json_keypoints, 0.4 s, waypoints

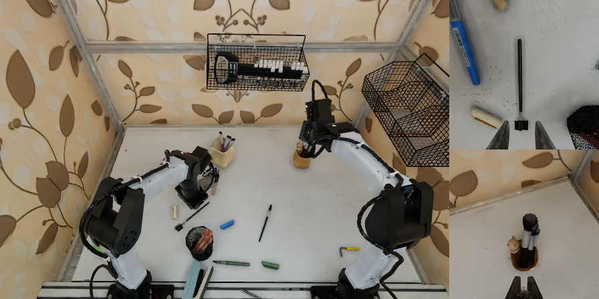R 478 -264 236, 71 -24 -67, -34 -94 -2, 7. L 278 163 78, 1 -1 -100, -72 -69 0, 25. Camera -141 44 857, 66 1 -75, 1 -100 -1
{"right": {"points": [393.4, -235.5, 315.6, 482.9, -251.4, 236.0, 473.6, -277.3, 235.4]}, "left": {"points": [276.7, 165.1, 197.5, 261.5, 147.7, 77.6, 294.4, 179.0, 77.5]}}

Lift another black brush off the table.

{"right": {"points": [406.5, -239.7, 308.9, 494.4, -259.2, 229.0, 487.9, -278.1, 228.9]}, "left": {"points": [289.1, 157.7, 179.9, 279.9, 137.8, 59.7, 313.0, 170.1, 60.7]}}
